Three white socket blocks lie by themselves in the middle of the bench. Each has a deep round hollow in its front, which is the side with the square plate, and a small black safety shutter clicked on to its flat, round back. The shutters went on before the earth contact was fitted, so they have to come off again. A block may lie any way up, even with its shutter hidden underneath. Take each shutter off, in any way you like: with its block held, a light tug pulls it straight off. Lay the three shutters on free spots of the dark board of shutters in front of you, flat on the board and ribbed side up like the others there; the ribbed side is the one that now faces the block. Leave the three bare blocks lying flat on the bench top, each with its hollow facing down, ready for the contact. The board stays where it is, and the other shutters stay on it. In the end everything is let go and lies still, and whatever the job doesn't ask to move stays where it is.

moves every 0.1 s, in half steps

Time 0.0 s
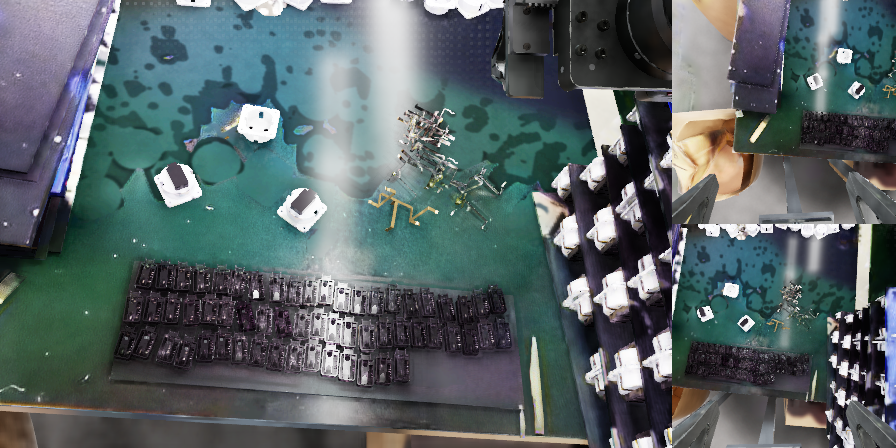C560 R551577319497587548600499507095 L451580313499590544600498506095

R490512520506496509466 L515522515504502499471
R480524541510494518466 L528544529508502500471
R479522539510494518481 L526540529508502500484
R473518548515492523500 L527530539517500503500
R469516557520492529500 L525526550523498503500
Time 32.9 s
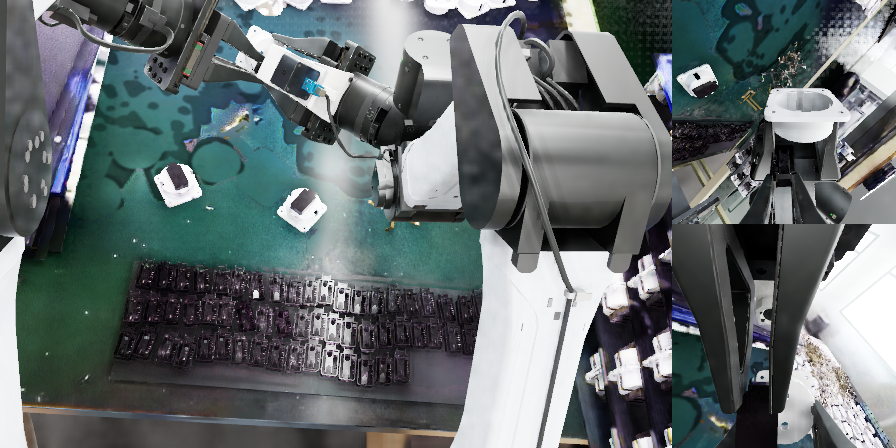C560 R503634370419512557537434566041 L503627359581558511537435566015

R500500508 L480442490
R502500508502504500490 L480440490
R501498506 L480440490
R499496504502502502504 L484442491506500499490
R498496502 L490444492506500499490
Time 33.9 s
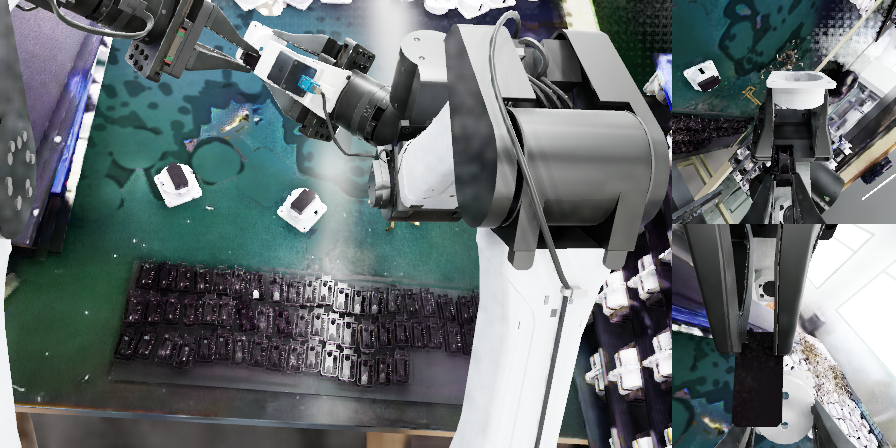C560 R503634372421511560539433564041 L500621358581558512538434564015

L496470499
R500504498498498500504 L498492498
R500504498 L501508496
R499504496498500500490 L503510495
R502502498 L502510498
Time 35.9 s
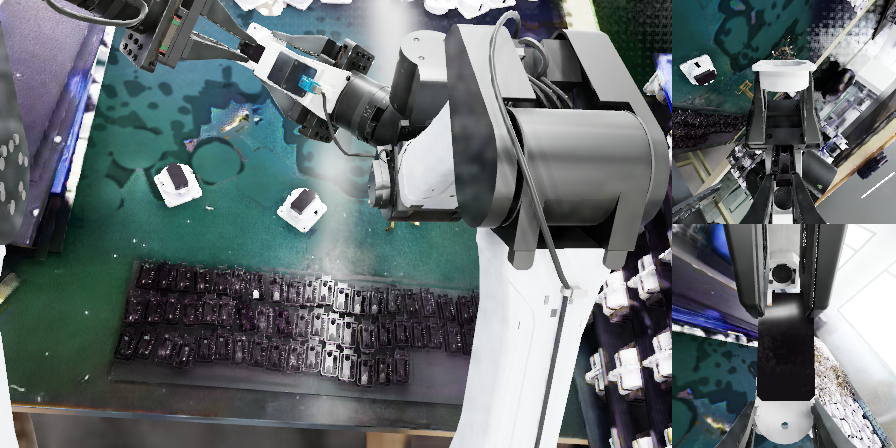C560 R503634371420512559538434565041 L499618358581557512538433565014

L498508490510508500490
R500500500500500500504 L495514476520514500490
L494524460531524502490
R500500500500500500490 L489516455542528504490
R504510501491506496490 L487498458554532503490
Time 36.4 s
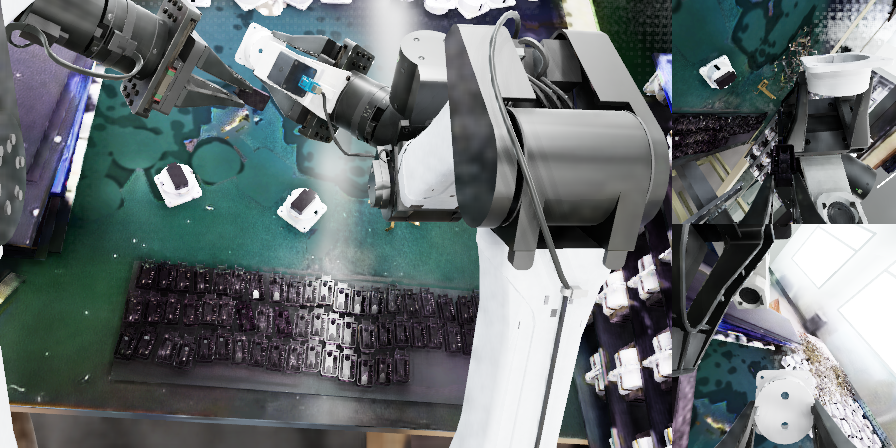C560 R503634371420512559538435565041 L499628351582557507544429555014

R509520502480510494504 L487486458560534502490
R513532505467518490500 L487488458562536502490
R516530509461524488490 L487496456562538504490
R519524512458526486490 L487500456560538504490
R517522513458528484504 L489500455560538504490
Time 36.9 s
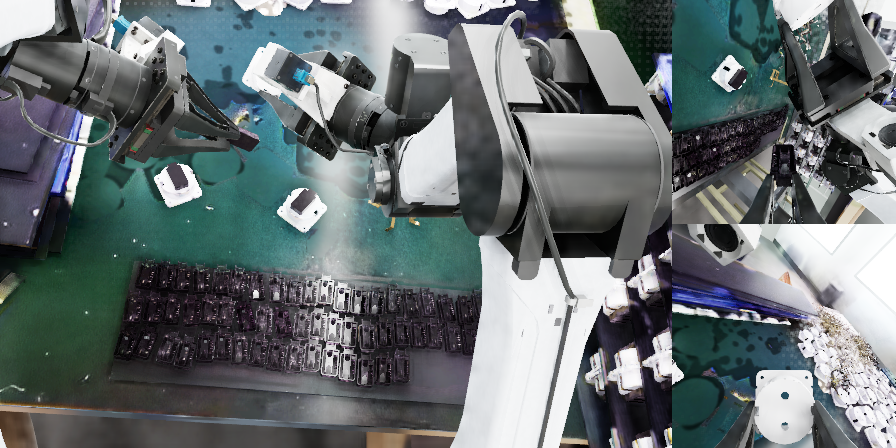C560 R505644371427530562542449575041 L497633341583556505553418523014

R519524512456528485500 L489500455560538502490
R520524516454528485490 L488500453560538502490
R520520516454528485490 L488502453560538502490
R522516516454530485504 L488504453560538502490
R521518512454528485500 L488504453560538504490
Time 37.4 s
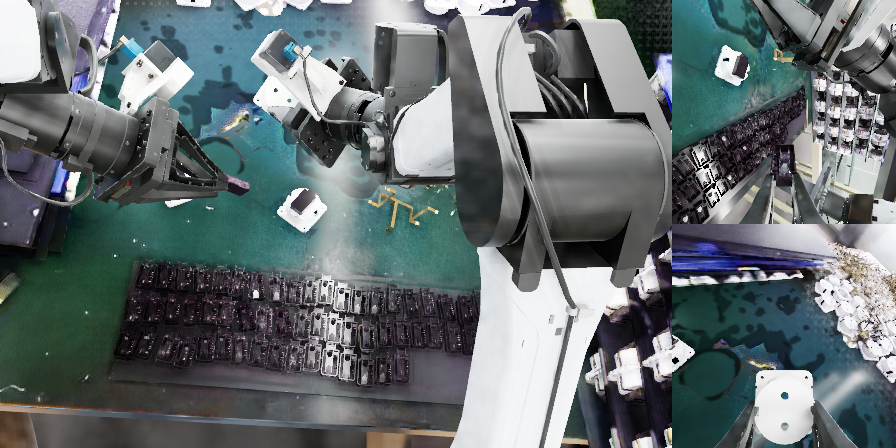C560 R509653372440554559551469580041 L495639330584555503555417487014

R520518510454528485490 L488504453560538504490
R520518510454528485490 L488506453560538504490
R520524506452528485504 L486508454560540504490
R520536500450528484500 L486512454558540504490
R521552492446528485490 L486514452558538506490
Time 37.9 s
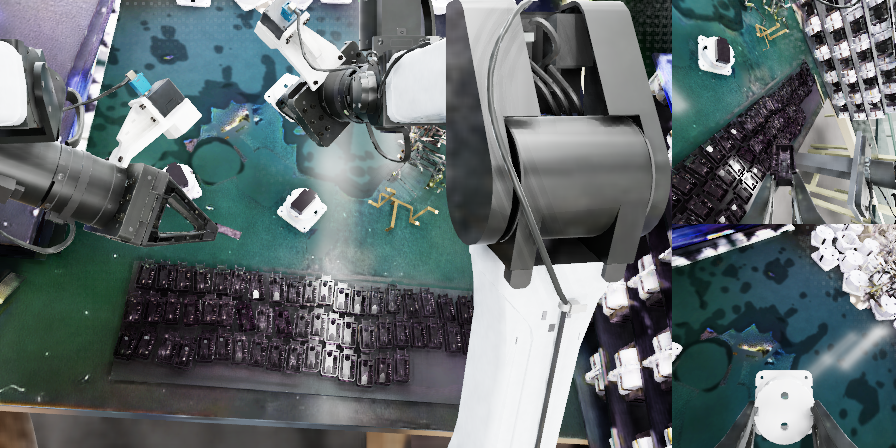C560 R512656375454572551562485577041 L493644320584554500547426452014

R521560485446526485490 L490516451558538506490
R521560483450524486504 L492516453557538509490
R515554485463518487500 L519516461557538509490
R509552486474512491490 L542518467555538509490
R506542489482506493490 L567516478549532508490
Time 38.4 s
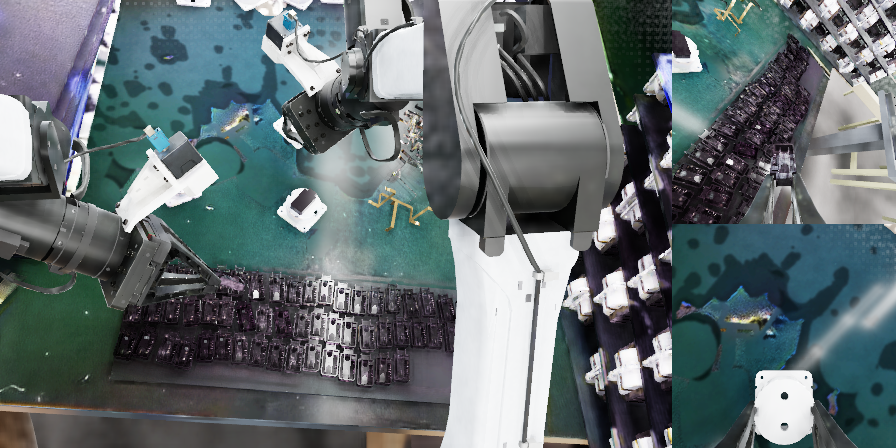C560 R515668373463586536571500571041 L496649310584555498534444424014

R501532496491502496504 L582512489545528509490
R499520504 L582510501540522508490
R498506509501500496490 L552502514530510506490
R497498513 L553502518527508505490
R497492515505500497504 L560504512526508505490
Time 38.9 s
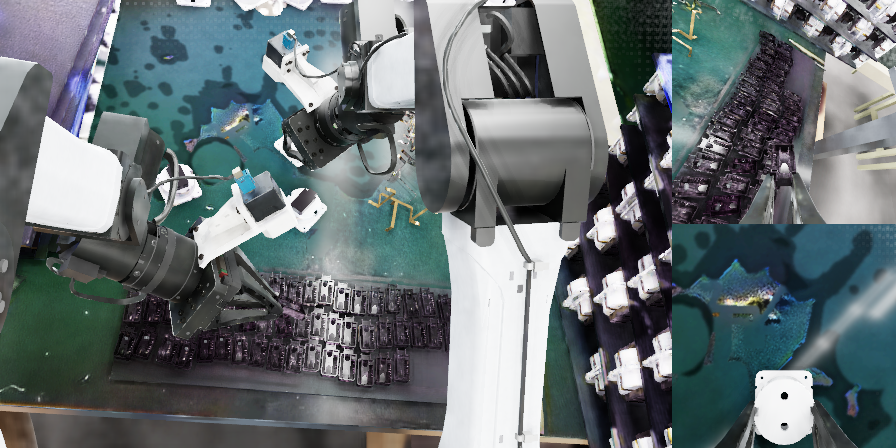C560 R515673371465588533572503570041 L511653306582557494522459411014

R497490515 L577506505527510505490
R497490515505498497490 L564500505524508505490
R496490511 L562498514526504505490
R496490511504498497504 L567500519529504504490
R497494507 L579504514531508504490
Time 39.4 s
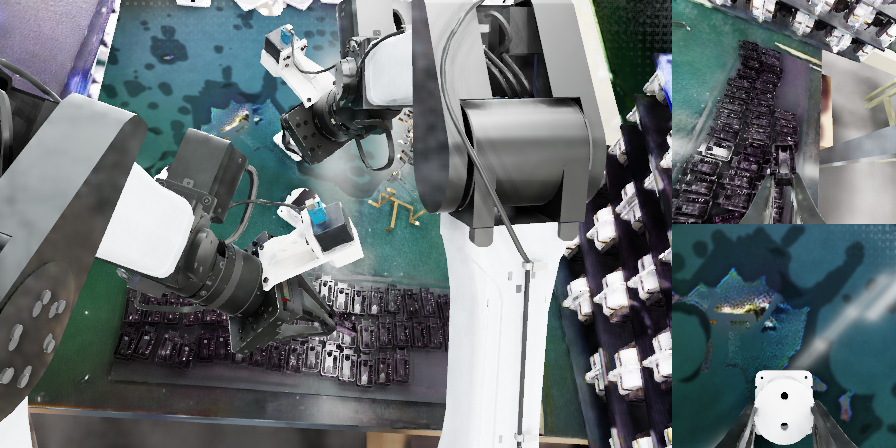C560 R515672373466587535572500570041 L525655304581559493513471405014

R498496502500498500490 L564502511525506503490
L562508514523504503490
R501502496498500500504 L566512513523504503490
R501502496 L582514512527508503490
R501502496498500500490 L568506514525506501490
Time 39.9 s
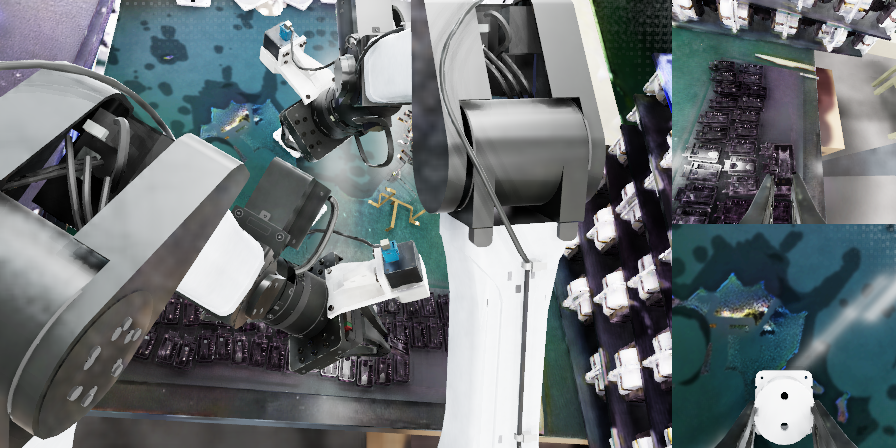C560 R515671373466587535572500570041 L539659300579561490502482402014

R501502496 L572500524527502501490
R502502498500500500504 L573500526524500499490
L577502525524502499490
R502502498500500500490 L571502518520502500490
L557498521518498500490
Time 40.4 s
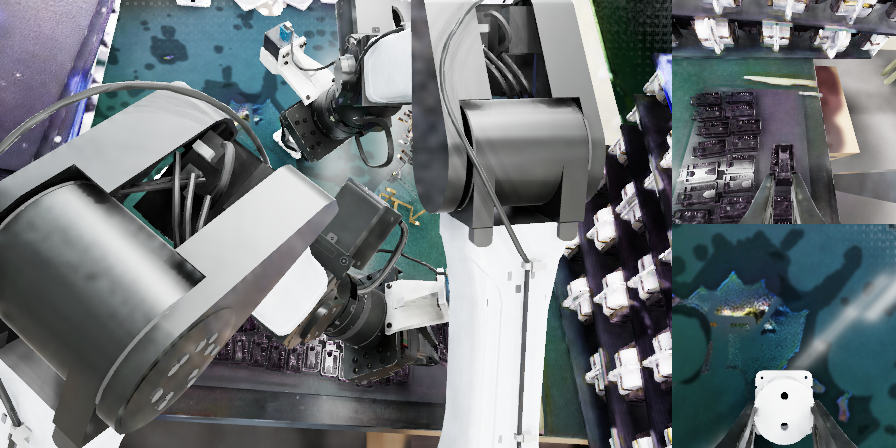C560 R515672373466587535572500570041 L551662300578562491495491400014

R502502500500500500504 L548496523514494499490
R500502498 L541496522512494500490
R500502498500500500490 L537496521510494498490
L533494520510494498490
R500502498500500500504 L530492518510494498490
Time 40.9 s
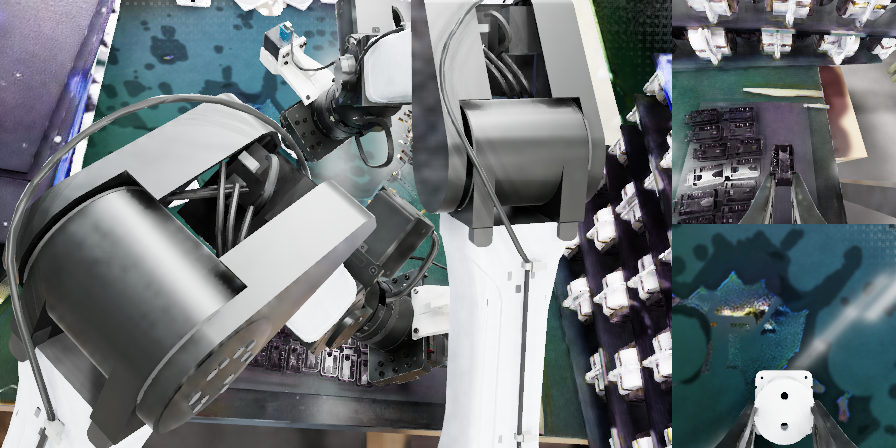C560 R515672373466587535572500570041 L557663300577563492495494400014

R500502498 L530492518510494498490
R502502500500500500490 L530492518510494498490
R500500500 L528492519510494498490
R500500500500500500504 L522490518508494498490
L518488519507494496490
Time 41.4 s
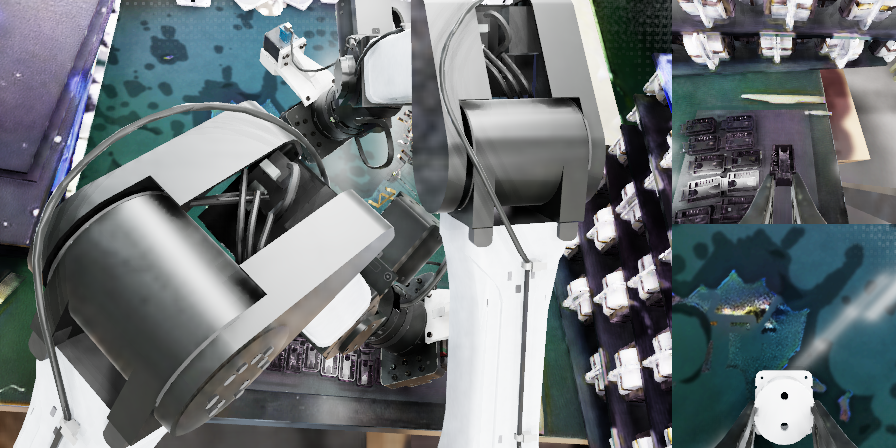C560 R515672373466587534572501570041 L560664300577563493495495400014

R500500500500500500490 L514488520507494496490
L514490518507496496490
R500500500500500500504 L512490518507496496490
L512488518507496496490
R500500500500500500490 L511488516507496496490
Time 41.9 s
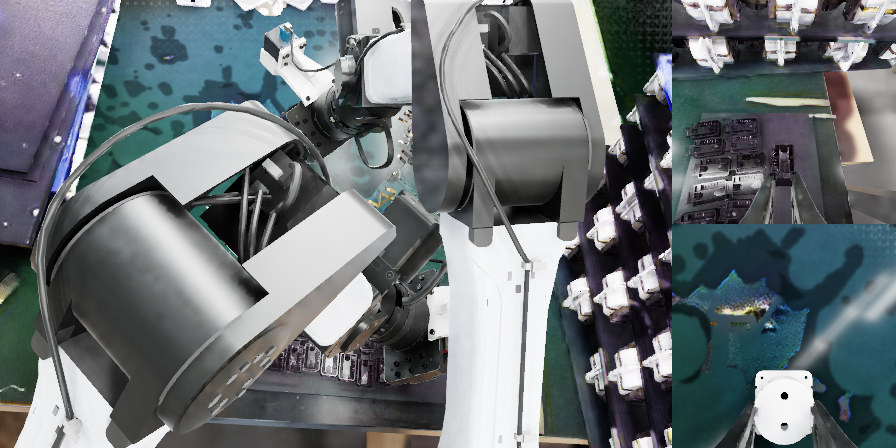C560 R515672373466587534572501570041 L561663301578563495496497400014

L508492511506496499490
R500500500500500500504 L505494505
L502496502
R500500500500500500490 L500496502
L500496502
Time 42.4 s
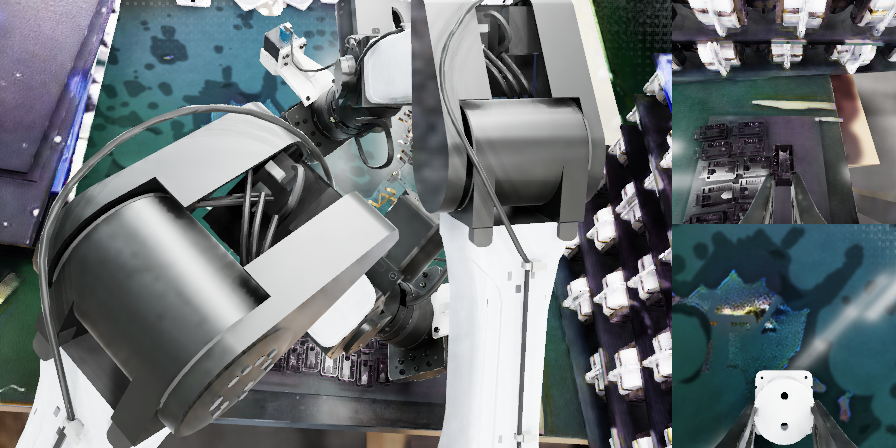C560 R515672373466587534572501570041 L562663302578563497497499400014

R500500500500500500504 L500496500
L500496500
R500500500500500500490 L500496500
L500496500
R500500500500500500504 L500496500
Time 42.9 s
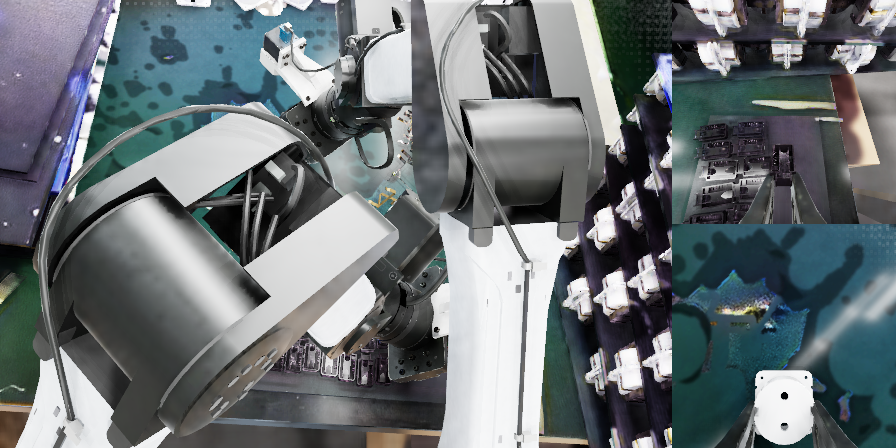C560 R515672373466587534572501570041 L562663302578563497497499400014

L500496500
R500500500500500500490 L500496500
hold
R500500500500500500504 L500496500
L500496500
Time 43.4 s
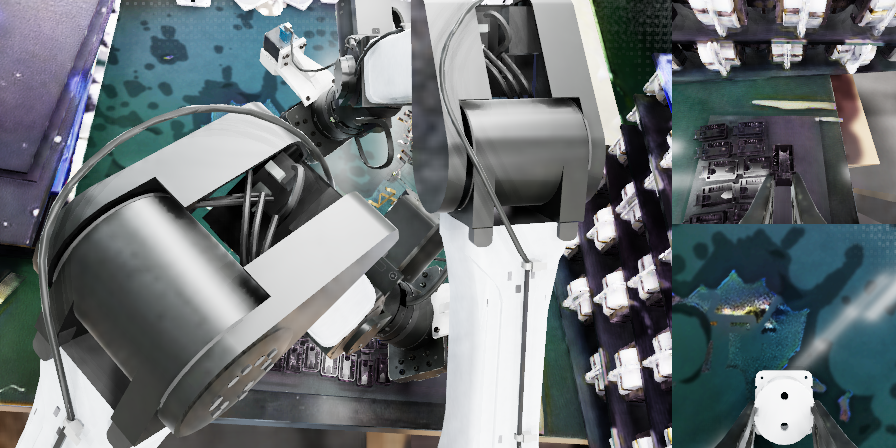C560 R515672373466587534572501570041 L562663302578563497497499400014

R500500500500500500490 L500496500
hold
R500500500500500500504
hold
R500500500500500500490
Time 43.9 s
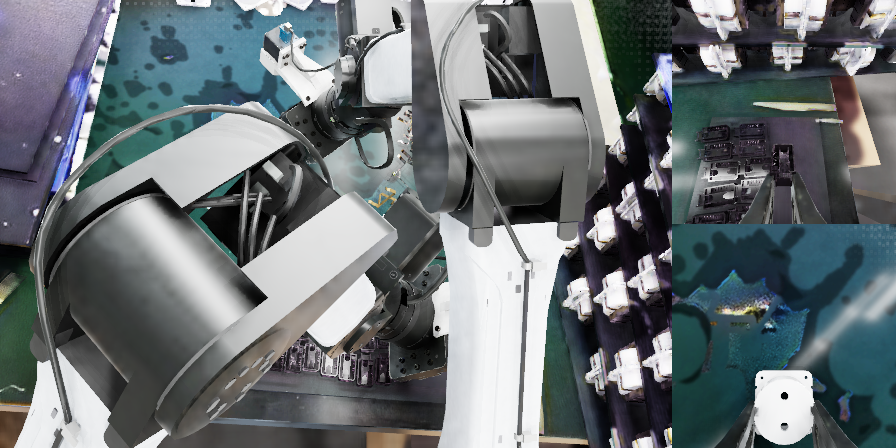C560 R515672373466587534572501570041 L562662302578562497497499400014

hold
R500500500500500500504
R500500500500500500525 L522514496
R500500500500500500524 L542528493
R504488497500500500516 L556540493498502500490
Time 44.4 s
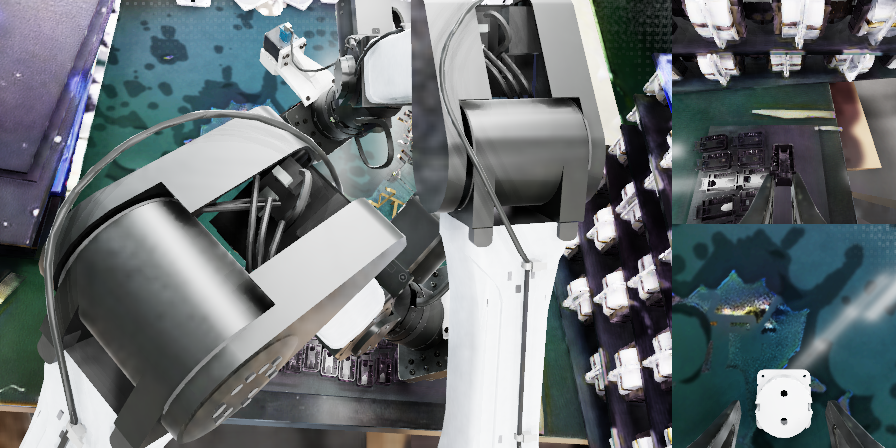C560 R515672373466587534572501570064 L566662302579561497496500400014

R507474494 L554558495
R510454490 L530562498497498505490
R510432490 L516554501497496505490
R519402492 L507538503
R528380498506500501500 L505528503
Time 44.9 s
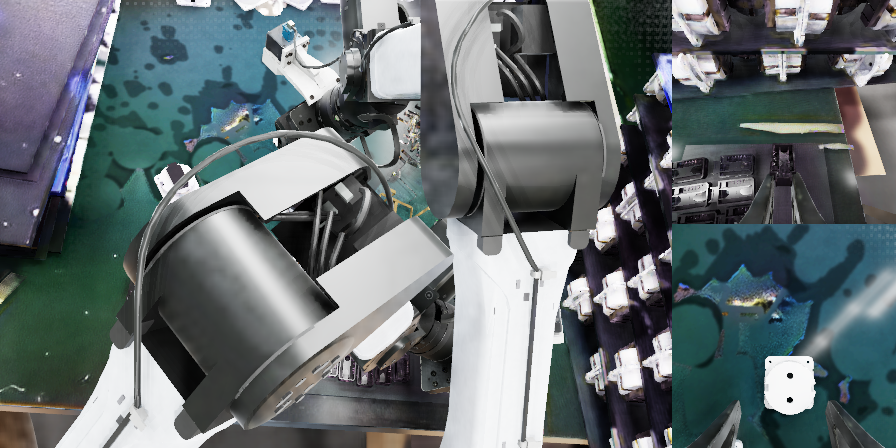C560 R516667370466588533571501570064 L571668301578562496495499400014

R524400499 L502524502
R532414495 L500524500
R531428494 L500526500
R534428497 L500526498
R529424504 L500524498
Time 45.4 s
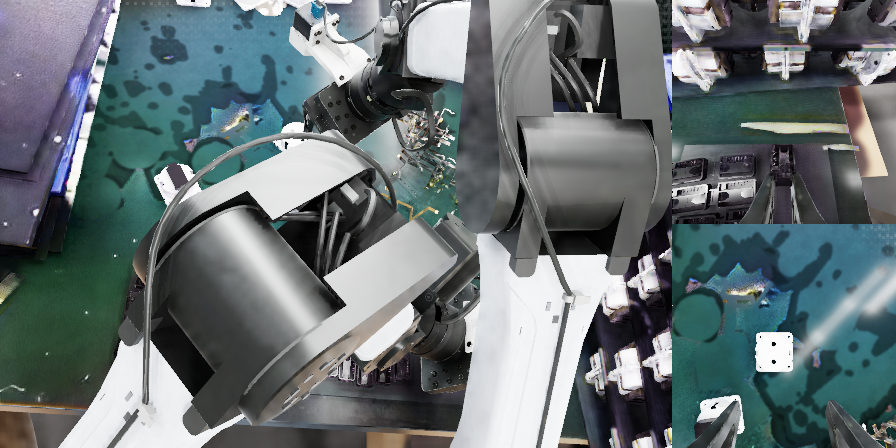C560 R523658369468589532572502569064 L571670301578562496496499400014

R523422512507496505500 L500514498
R517426511507496505500
R516434509507496505500
R514438507507498505500
R512438508507498505500
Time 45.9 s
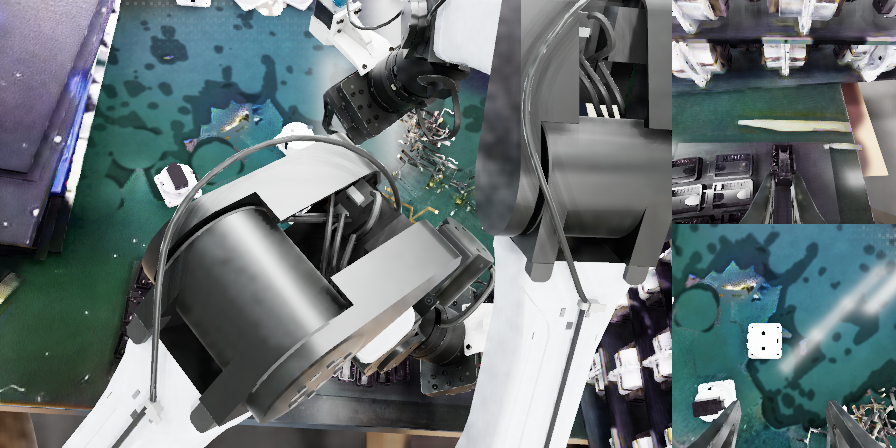C560 R528654369467589531572502570064 L571671301578563496496498400014

R511436512509498504500
R511434514509498504500
R511434512509498504500
R507438513509498504500
R502444510509498502500
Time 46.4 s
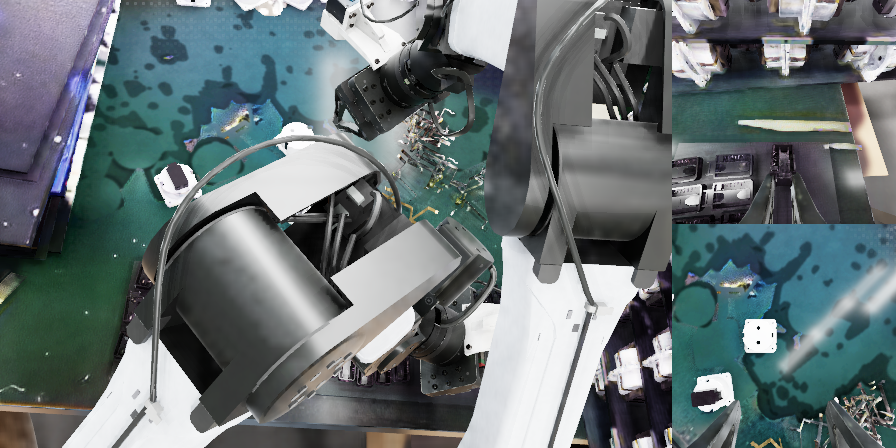C560 R530652369467589531572503570064 L571671301578563496496498400014

R498446511509498502500
R498446511509498502500
R497446513509498504500
R497446513511498504500
R499452513509500504500
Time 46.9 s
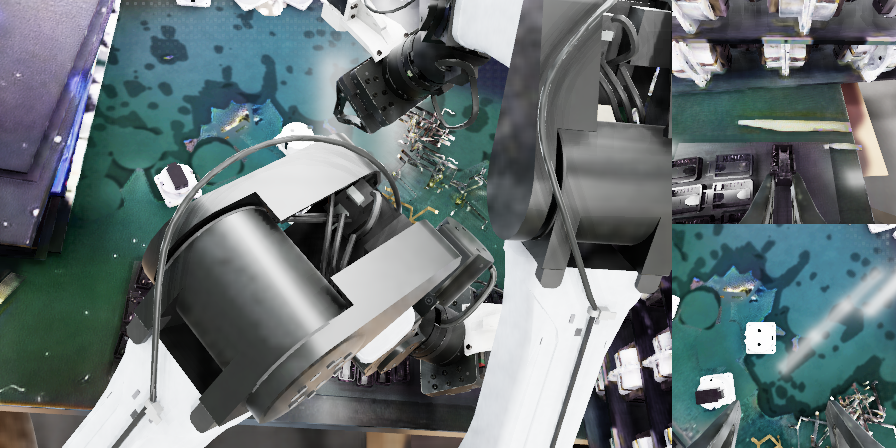C560 R530648370466588533571501570064 L571671301578563496496498400014

R499470506507500503500
R500492502
R499508496
R501510496
R501510496
R501510496
R499510496
R499510496
R499510496
R499510496
R499510496
R499508496
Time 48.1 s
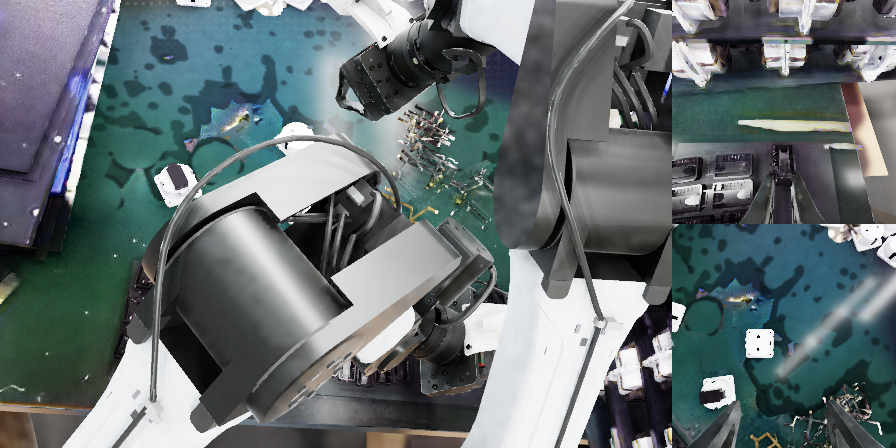C560 R530645371465587535571500570064 L571671301578563496496498400014

R500508498
R500504500
R500504500
R500504500
R500504500
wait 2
L498500498500500500514
L498500500500500500512
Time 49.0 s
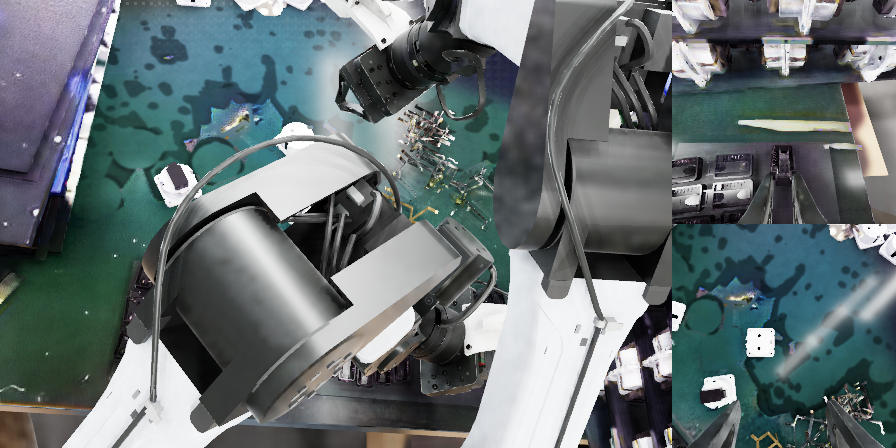C560 R530645370465587535571501570064 L571671301578563496496498400021

L498500500500500500509
hold
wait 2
L496490499
L491478498
L471462500
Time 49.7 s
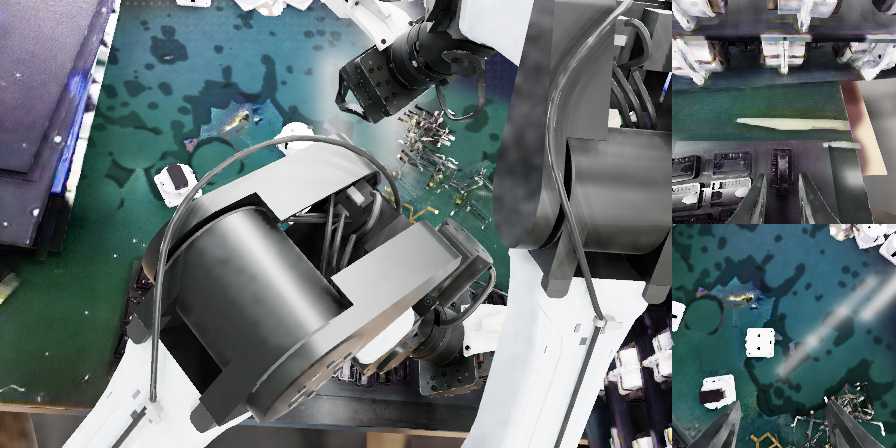C560 R530645370465587535571501570064 L571671300577563496496498400026

L455444499
L437432509502498498500
L426436515501494496500
L425450511501494496500
L419466504500494498500
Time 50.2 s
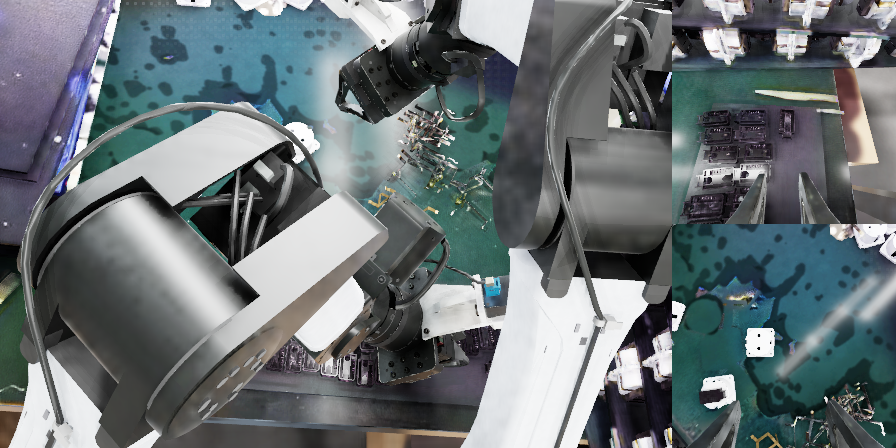C560 R530645370465587535571501570064 L557663302577564500502497400026

L419472504498494500500
L416472507500492500500
L444474505
L442476504500494498500
L435478503500494498500
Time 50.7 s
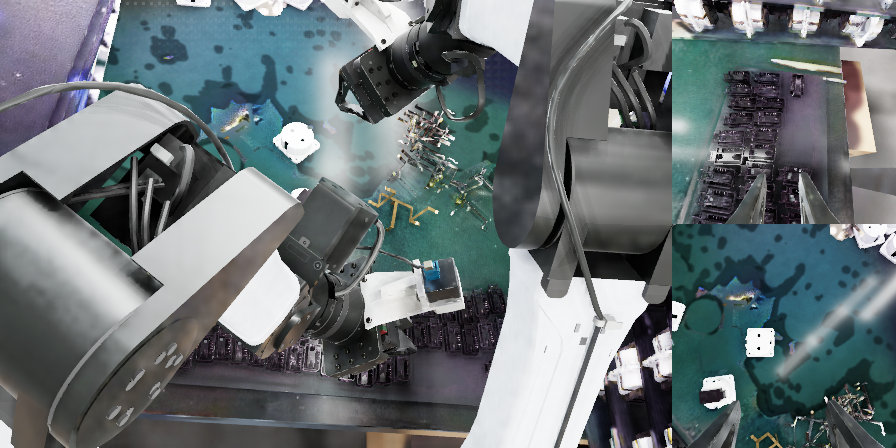C560 R530645370465587535571501570064 L543661304575566505509496401026

L416478507498490498500
L438478507500492498500
L443478502500494498500
L438480498500494498500
L420480498498492498500
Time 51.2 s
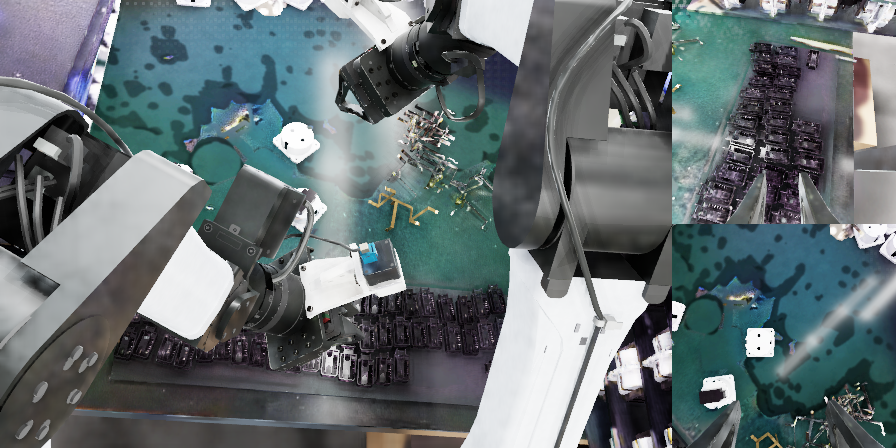C560 R530645370465587535571501570064 L528660307574567511519495402026

L437482503500494498500
L440484498498496500500
L438484494498496500500
L421484494496492501500
L440486494498494498500
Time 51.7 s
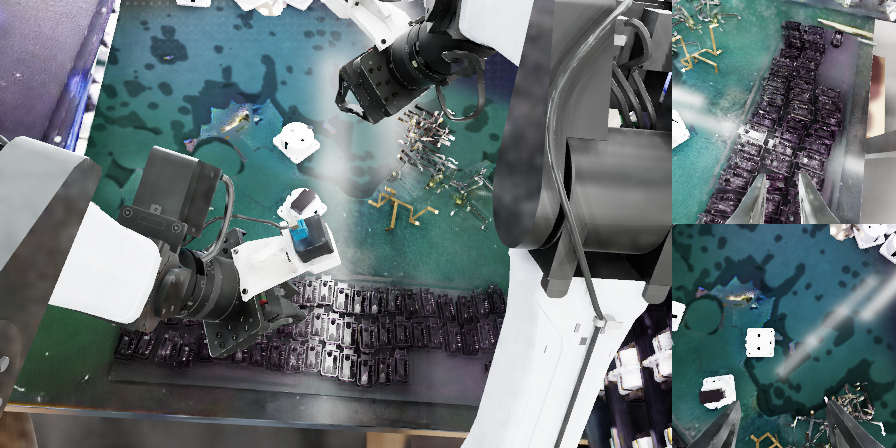C560 R530645370465587535571501570064 L513658310571568518529496404026

R484504491502504502500 L443484491496494499500
R465510481505506503500 L439482490496494499500
R456510472507508505500 L427476495496490499500
R438490476514512507500 L422466500494482501500
R430468486524516509500 L432460498494480501500
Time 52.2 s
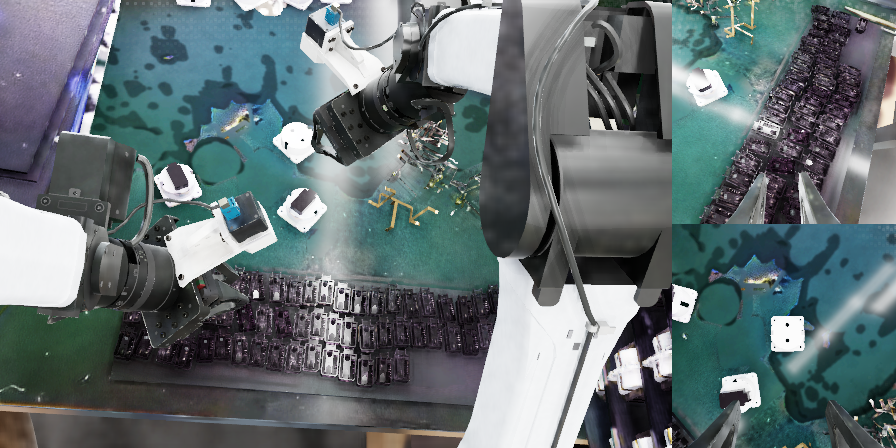C560 R523655361464588531573505568064 L499655312567570525540495408026

R434456497528518508500 L445456499494482501500
R432460498531518510500 L444450505495478503500
R433468500529520510500 L443450510493474504500
R434472495529522510500 L443448510491470506500
R430470496529522512500 L441448510491468506500
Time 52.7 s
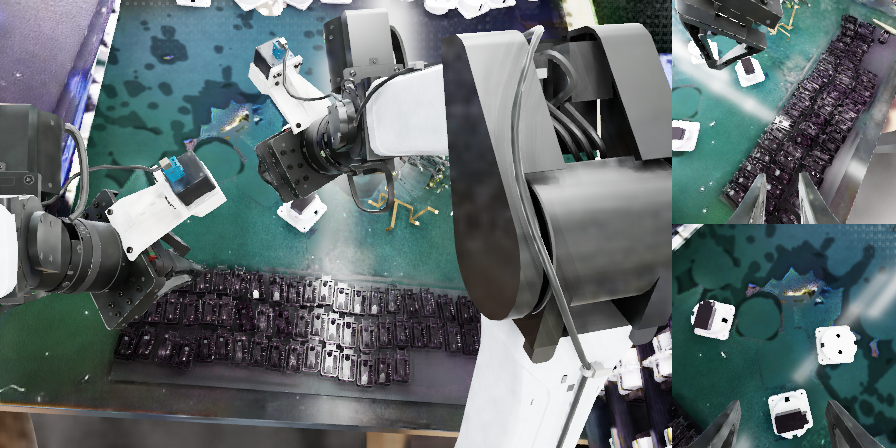C560 R509658352464585539577503564064 L488646315560572535554495416026

R428468497531524514500 L439450511489466508500
R431464502531524514500 L439452511487464507500
R429464502532524516500 L435448511488462509500
R427464503530526516500 L431446512488460509500
R436464505530524516500 L437450509489464506500
